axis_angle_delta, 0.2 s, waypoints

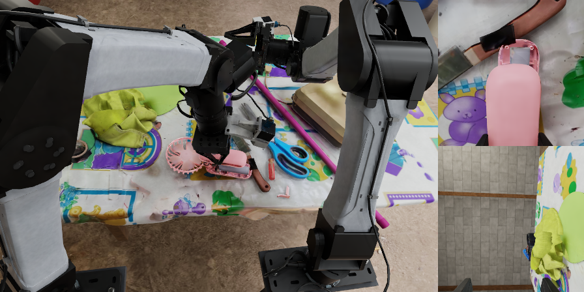R 477 -115 153, 30 95 -5, 2 -6 -100, 57. L 240 -67 60, -5 -17 -98, -96 27 1, 39. Camera -84 0 556, 56 -11 -82, -12 -99 6

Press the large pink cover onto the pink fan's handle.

right position: 0.0 0.0 0.0; gripper: 5.8
left position: -0.6 0.3 0.0; rotation: 0.40 0.92 0.02 1.5; gripper: 3.4
